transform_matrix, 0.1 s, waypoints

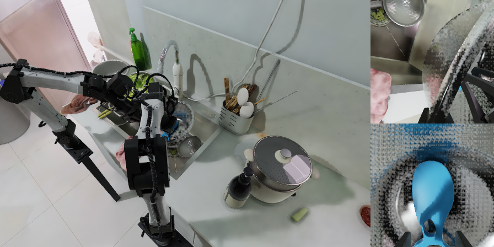R 297 -61 143, 32 8 -94, 23 -97 -1, 46. L 257 33 159, 31 -60 -74, 31 -67 67, 13. Camera -53 -462 812, 48 41 -77, 64 -77 -1
right matrix: 0.917 0.234 0.323 0.297 0.219 -0.972 0.083 -0.061 0.333 -0.005 -0.943 0.143; gripper: 0.046
left matrix: 0.898 0.310 0.312 0.257 0.439 -0.669 -0.599 0.033 0.023 0.675 -0.738 0.159; gripper: 0.013

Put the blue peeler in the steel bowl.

right matrix: 0.917 0.235 0.322 0.297 0.222 -0.972 0.077 -0.061 0.331 0.001 -0.944 0.205
left matrix: 0.898 0.311 0.310 0.257 0.439 -0.668 -0.601 0.033 0.020 0.676 -0.737 0.160; gripper: 0.000
